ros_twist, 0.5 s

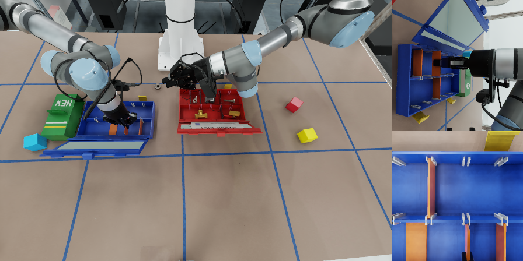R 474 -241 58, 0 0 -100, 1 100 0, 3. L 381 -51 217, -1 -91 -42, 0 -42 91, 25. Camera 803 7 704, -41 7 -91, 5 100 5

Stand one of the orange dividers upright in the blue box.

right_twist: {linear: {x: 0.001, y: -0.001, z: -0.006}, angular: {x: 0.00, y: 0.00, z: 0.00}}
right_gripper: {position: 0.000}
left_twist: {linear: {x: 0.000, y: 0.000, z: 0.000}, angular: {x: 0.00, y: 0.00, z: 0.00}}
left_gripper: {position: 0.024}
